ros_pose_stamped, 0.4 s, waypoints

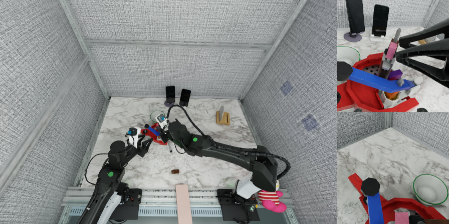R 301 113 240, 69 61 -40, 69 -72 9, 23. L 238 177 227, 77 -59 -24, -54 -80 26, 48. Camera -100 82 882, 62 -2 -79, 0 -100 2
right_pose: {position: {x: 0.3009, y: 0.1129, z: 0.2400}, orientation: {x: -0.764, y: -0.337, z: -0.523, w: 0.169}}
right_gripper: {position: 0.0234}
left_pose: {position: {x: 0.2376, y: 0.1769, z: 0.2266}, orientation: {x: 0.773, y: -0.150, z: 0.552, w: 0.274}}
left_gripper: {position: 0.0480}

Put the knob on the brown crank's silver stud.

right_pose: {position: {x: 0.3005, y: 0.0880, z: 0.3022}, orientation: {x: -0.769, y: -0.318, z: -0.531, w: 0.159}}
right_gripper: {position: 0.0238}
left_pose: {position: {x: 0.2131, y: 0.1743, z: 0.2191}, orientation: {x: 0.803, y: -0.222, z: 0.499, w: 0.239}}
left_gripper: {position: 0.0484}
